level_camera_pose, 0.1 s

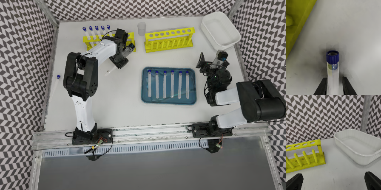R 348 696 427, 8 10 99, 99 7 -8, 92. L -137 819 452, -5 98 17, 69 16 -70, 25. Camera 836, 0 95 30, 100 0 0
R587674357508510599599507492092 L466705363495598517569516430025

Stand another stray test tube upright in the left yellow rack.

L466705363494598517569516430025
